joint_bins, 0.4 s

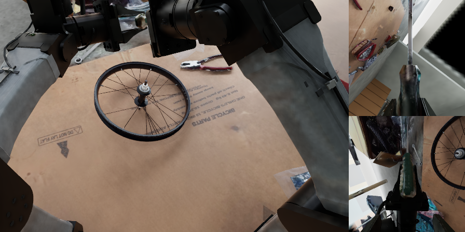R joints 37 98 126 -64 5 102, 360 28 418, 70 42 -58, -57 -17 -81, 62. L joints -4 96 85 -9 54 -110, 450 64 345, 50 -84 -20, 59 16 79, 29. Camera -1 -5 697, 50 -1 -87, -1 -100 1

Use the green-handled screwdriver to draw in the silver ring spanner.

123 134 121 140 124 125 150 128 128 128 128 128 128 0
